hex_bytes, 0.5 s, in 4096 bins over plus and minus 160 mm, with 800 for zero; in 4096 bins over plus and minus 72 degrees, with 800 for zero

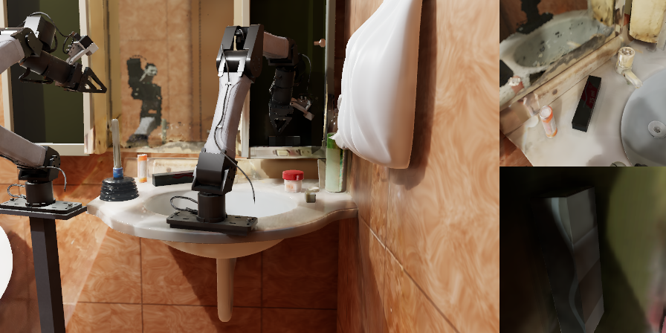R 88 152 1360, -8 92 37, -1 37 -93, 42. L -416 27 1202, 66 43 61, 68 1 -74, 59. Camera 331, 0 20 98, 100 0 0

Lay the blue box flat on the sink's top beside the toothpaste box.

7F97F48067FB8057FB8B5800800800800800800597
